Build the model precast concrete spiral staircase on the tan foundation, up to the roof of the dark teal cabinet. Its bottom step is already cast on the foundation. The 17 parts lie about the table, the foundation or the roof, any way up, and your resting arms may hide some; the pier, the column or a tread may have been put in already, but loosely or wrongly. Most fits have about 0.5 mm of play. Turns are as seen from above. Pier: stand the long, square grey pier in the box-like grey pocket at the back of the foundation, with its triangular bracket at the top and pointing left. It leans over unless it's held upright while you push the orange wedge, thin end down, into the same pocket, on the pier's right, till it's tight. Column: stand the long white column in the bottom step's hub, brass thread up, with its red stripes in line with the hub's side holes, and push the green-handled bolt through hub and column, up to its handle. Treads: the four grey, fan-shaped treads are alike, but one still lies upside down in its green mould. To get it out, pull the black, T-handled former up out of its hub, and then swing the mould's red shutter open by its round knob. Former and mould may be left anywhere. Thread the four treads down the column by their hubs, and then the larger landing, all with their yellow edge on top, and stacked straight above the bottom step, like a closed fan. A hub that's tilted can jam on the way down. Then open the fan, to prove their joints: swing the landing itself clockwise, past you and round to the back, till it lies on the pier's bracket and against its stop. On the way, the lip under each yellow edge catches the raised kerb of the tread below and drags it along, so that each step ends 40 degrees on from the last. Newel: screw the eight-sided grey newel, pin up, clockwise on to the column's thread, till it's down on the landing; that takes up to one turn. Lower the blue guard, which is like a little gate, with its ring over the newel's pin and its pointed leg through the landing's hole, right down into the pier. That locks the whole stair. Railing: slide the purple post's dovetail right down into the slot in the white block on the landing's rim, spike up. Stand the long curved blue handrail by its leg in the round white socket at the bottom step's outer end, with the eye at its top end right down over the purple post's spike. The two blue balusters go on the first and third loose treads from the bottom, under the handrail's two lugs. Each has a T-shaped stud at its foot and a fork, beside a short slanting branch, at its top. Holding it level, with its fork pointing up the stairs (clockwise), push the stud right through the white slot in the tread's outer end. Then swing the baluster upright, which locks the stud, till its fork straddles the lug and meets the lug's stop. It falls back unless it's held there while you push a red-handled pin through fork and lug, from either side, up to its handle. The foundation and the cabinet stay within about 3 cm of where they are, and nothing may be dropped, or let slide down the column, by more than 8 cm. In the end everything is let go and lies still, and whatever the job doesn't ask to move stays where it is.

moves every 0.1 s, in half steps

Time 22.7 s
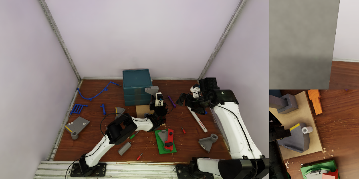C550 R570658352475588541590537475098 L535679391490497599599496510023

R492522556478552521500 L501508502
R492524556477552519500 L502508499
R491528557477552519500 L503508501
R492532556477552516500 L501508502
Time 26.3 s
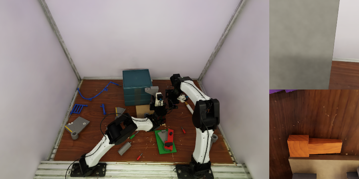C550 R558698383482598508502508400098 L535679391490497599599496510023

L502508499
L503508501
R491524512504500500500 L501508502
R485546521506502499500 L501508502
R486546520506502499500 L503508501
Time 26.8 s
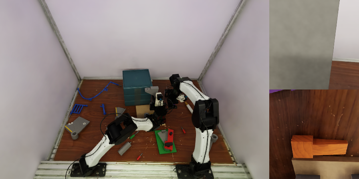C550 R557701385482598509502510400098 L535679391490497599599496510023

R487556513 L502508499
R492552510 L502508499
R493552507 L503508501
R494540506 L503508501
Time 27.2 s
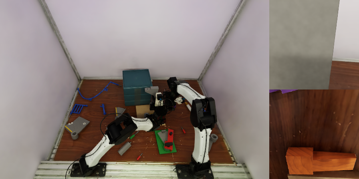C550 R556708385483598509502510400098 L535679391490497599599496510023

R494536506 L502508499
R496530505502500499500 L503508501
R496532500 L503508501
R496532498 L502508499
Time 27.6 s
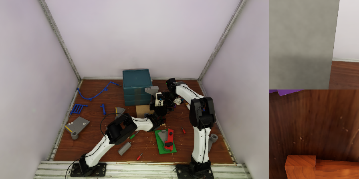C550 R555711386483598510502510401098 L535679391490497599599496510023

R497532495497500499500 L503508501
R499530494 L503508501
R499530494 L502508499
R500526493497500499500 L502508499
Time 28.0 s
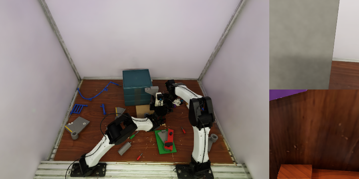C550 R554714386483598509502509400098 L535679391490497599599496510023

R499520494 L503508501
R500516496 L503508501
R500512496 L500508500
R501510497 L502508499
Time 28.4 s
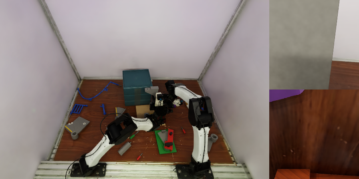C550 R554715385483598508502509400098 L535679391490497599599496510023

R500512496 L502508499
R500510496 L503508501
R500508496 L502508499
R500502500 L503508501
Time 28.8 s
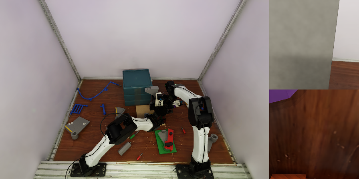C550 R554716385483598508502508400098 L535679391490497599599496510023

L503508501
L503508501
L503508501
L502508499
R500500500500500500460 L502508499
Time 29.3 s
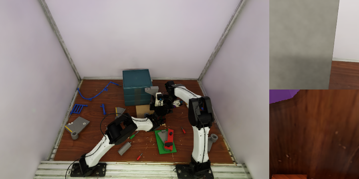C550 R554717385483598508502509400089 L535679391490497599599496510023

R500500500500500500460 L502508499
R502500499500500500460 L503508501
R500500500500500500460 L503508501
R502500499500500500460 L502508499
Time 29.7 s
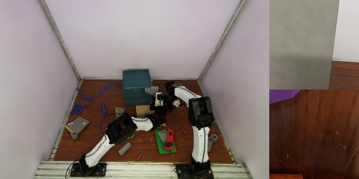C550 R554716385483598508502509400071 L535679391490497599599496510023

R500500500500500500460 L503508501
L503508501
L502508499
L502508499
L502508499
L503508501
L503508501
L502508499
L502508499
R502478492497496499490 L502508499
R504458483494494499490 L502508499
R508444483494484499490 L503508501
R513432490500472500490 L502508499
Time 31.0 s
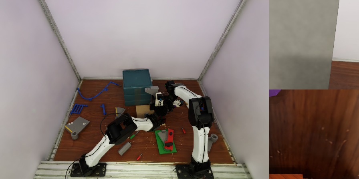C550 R555714383484599504505505400071 L535679391490497599599496510022

R517432494504462502490 L503508501
R519440488504454502490 L502508499
R526440484502448503490 L502508499
R527440486505444504490 L503508501
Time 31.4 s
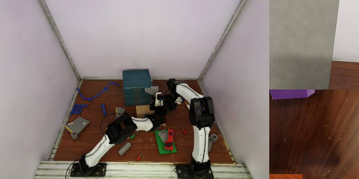C550 R558710381485599500525504403071 L535679391490497599599496510022

R527440486506440506490 L503508501
R526444484504440507490 L503508501
R526444484504438507490 L502508499
R524444485506438506490 L502508499
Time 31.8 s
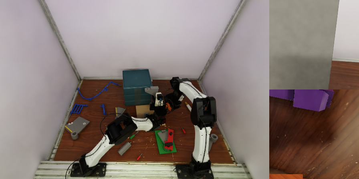C550 R563706380484599496550505413071 L534679391490497599599496510022

R525452483503438505490 L502508499
R525456480503438505490 L501508502
R527460483503440505490 L503508501
R527464483503440505490 L502508499
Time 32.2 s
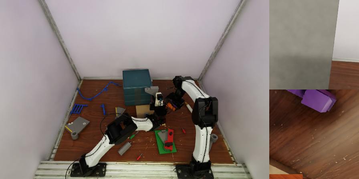C550 R566703377484598492571506430071 L534679391490497599599496510022

R527468483503440505490 L502508499
R528472485502438503490 L502508499
R531476486502438503490 L502508499
R532478487501438502490 L502508499
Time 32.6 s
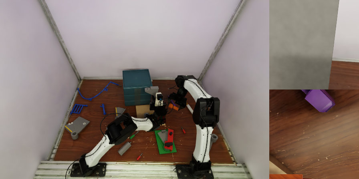C550 R571700376486598489588508452071 L534679391490497599599496510022

R533484485501438502490 L503508501
R533490485501438502490 L502508499
R533492485499440503490 L502508499
R532496483499440503490 L502508499
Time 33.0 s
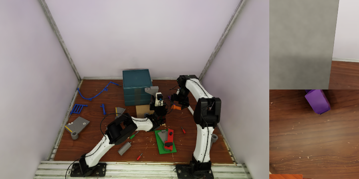C550 R575700374489599487597508478071 L534679391490497599599496510022

R532498483498440501490 L502508499
R532502483498438501490 L502508499
R532506480498438501490 L503508501
R532508480497440502490 L502508499
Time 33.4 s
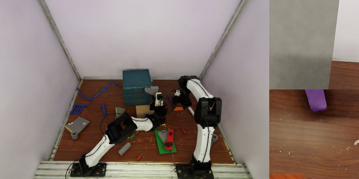C550 R580702373494598484600507506071 L534679391490497599599496510022

R533508482498440501490 L502508499
R531506490502440503490 L502508499
R531508490504440502490 L502508499
R531506493505440504490 L502508499
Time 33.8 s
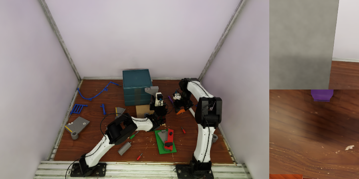C550 R584706370499598480594508533071 L534679391490497599599496510022

R532504495507440503490 L503508501
R531498497508440502490 L503508501
R532498499511440503490 L502508499
R532496502511442503490 L502508499
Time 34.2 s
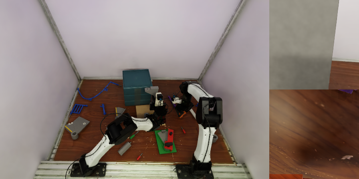C550 R589711368504598479582509557071 L534679391490497599599496510022

R526498505511452503490 L503508501
R521500508511464503490 L503508501
R514500508511474503490 L502508499
R510490508509482504490 L502508499
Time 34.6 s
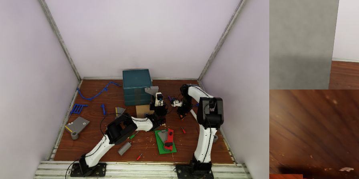C550 R591716367507598480571509570071 L534679391490497599599496510022

R507486507509488504490 L502508499
R504484507509494504490 L503508501
R504490500507496503490 L502508499
R503494498 L502508499
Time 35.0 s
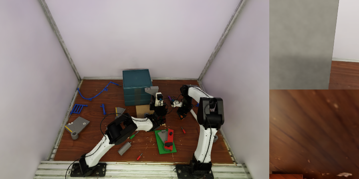C550 R592716368508598482569508572071 L534679391490497599599496510022

R502498496502498503490 L502508499
R502496496 L502508499
R502496496 L502508499
R502496496 L502508499
R502496496 L502508499
R502496496 L502508499
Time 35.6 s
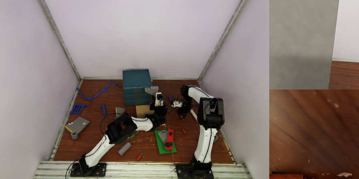C550 R592716368508598483568508572071 L534679391490497599599496510022

R502496496 L502508499
R502496496 L502508499
R502496496 L502508499
R502496496 L502508499
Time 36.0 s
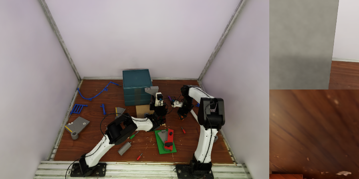C550 R592716367507598483568508573071 L534679391490497599599496510022

R501496497 L502508499
L502508499
R497496499 L503508501
R497496499 L502508499
R497496499 L502508499
R497496499 L502508499
R497496499 L502508499
L502508499
L502508499
L502508499
L502508499
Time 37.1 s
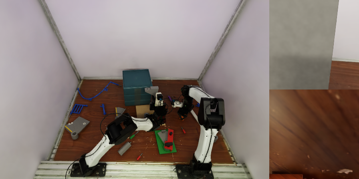C550 R593716367507598482568508573071 L534679391490497599599496510022

L502508499
R499498506 L502508499
R500498507 L502508499
R500498507 L502508499
R500498507 L502508499
R500502507 L502508499
R501506509 L502508499
R500508507 L502508499
R500512507 L502508499
R500512507 L502508499
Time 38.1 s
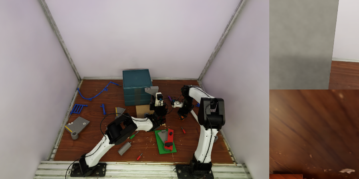C550 R592716367507598482568509573071 L534679391490497599599496510022

R500510507 L502508499
R500510504 L502508499
R500510504 L502508499
R500510504 L502508499
R500510504 L503508501
R499510503 L502508499
R500500500 L502508499
L502508499
L502508499
L502508499
R500500500500500500524 L502508499
R500500500500500500524 L502508499
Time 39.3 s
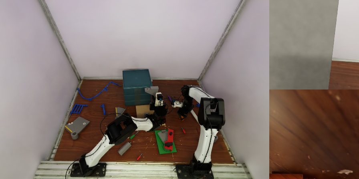C550 R593717367507598483568508573083 L534679391490497599599496510022

R500500500500500500521 L502508499
R500498493 L502508499
R499498491 L502508499
R499498491 L502508499
R499496491 L502508499
R499496491 L502508499
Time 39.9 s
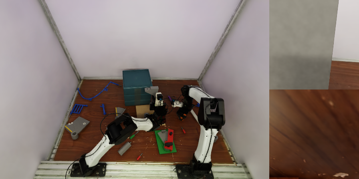C550 R593717368507598484568507573094 L534679391490497599599496510022

R500498493 L502508499
R500498496 L502508499
L502508499
L502508499
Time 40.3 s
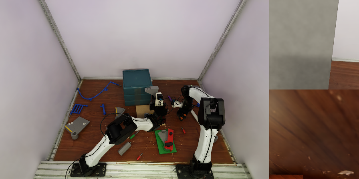C550 R592717367507598482568508573094 L534679391490497599599496510022

L502508499
L502508499
L502508499
R498476501498502501500 L502508499
R494454499496502500500 L502508499
R492440510504510500500 L502508499
